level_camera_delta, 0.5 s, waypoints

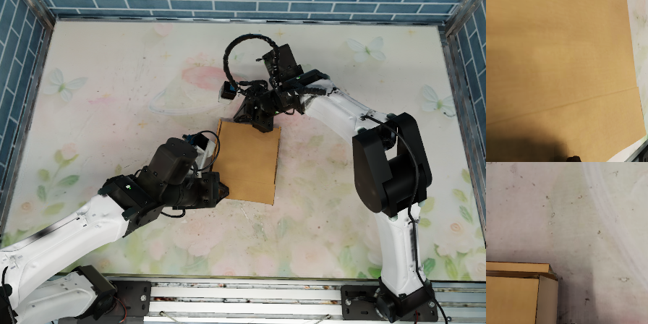R -9 796 421, -68 73 4, 9 2 100, 0. L -38 742 217, 65 73 21, 76 -64 -11, 0. Camera 839, 0 93 36, 100 0 0

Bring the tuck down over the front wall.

R501496495501501500500 L500549495506495510501
